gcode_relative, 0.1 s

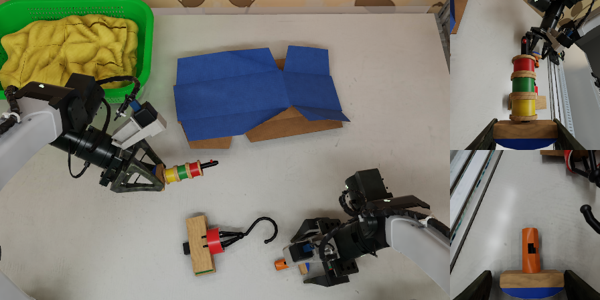R 133 -173 18, -17 64 -75, 97 24 -1, 76. L 261 98 147, -27 -83 -48, -81 -7 59, 57. Camera 14 -27 834, 40 1 -92, 0 -100 -1

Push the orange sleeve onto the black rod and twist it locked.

T1 G91 G1 X-0.6 Y-0.3 Z-0.1 A-0.1 B0.1 C-0.4 S76.3
T2 G91 G1 X0.0 Y0.0 Z0.0 A0.0 B0.0 C0.0 S16.4
